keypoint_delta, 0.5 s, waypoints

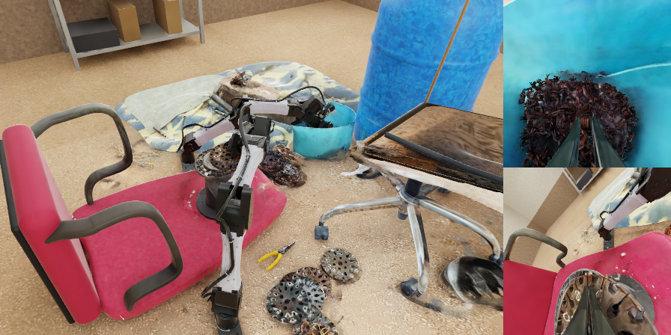R -90 777 1087, -67 40 63, 70 62 35, 0. L 367 984 1519, 69 63 34, 42 4 -91, 14. Camera 1112, 0 63 78, 100 0 0

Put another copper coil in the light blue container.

R500518502504512498504512496 L504504503497498507509500482
